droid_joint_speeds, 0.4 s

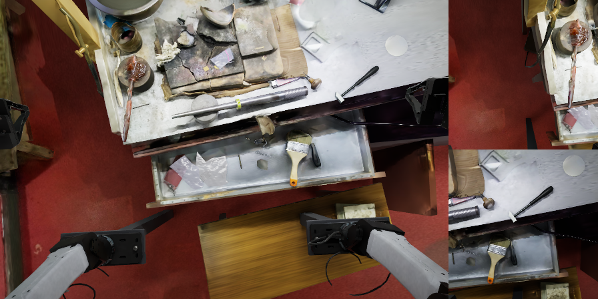R joints -13 76 97 -84 -6 -11, 270 -354 312, 47 0 -88, -2 -100 -1, 95. L joints 13 76 98 -84 6 11, 269 354 319, 49 0 -87, 0 -100 0, 95. Camera 142 1 753, 12 -1 -99, -5 -100 0

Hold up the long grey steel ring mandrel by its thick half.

[0.06, -0.06, -0.31, 0.24, -0.20, -0.29, 0.07, -0.36, -0.22, -0.40, 0.30, -0.11, 0.06, 0.00]
